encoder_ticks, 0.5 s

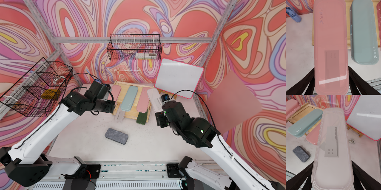R joints 42 58 72 -60 18 17, 233 -165 293, 71 21 -67, 30 -95 1, 69. L joints -34 83 91 -68 -12 -18, 304 144 264, 52 -11 -85, -21 -98 -1, 69. Camera -50 -59 795, 63 0 -77, -1 -100 0
2522,2711,2871,1367,2257,2240,69,1662,2988,3088,1272,1915,1845,69

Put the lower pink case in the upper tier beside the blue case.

2522,2711,2871,1367,2257,2240,29,1699,3120,3217,1234,1970,1887,28
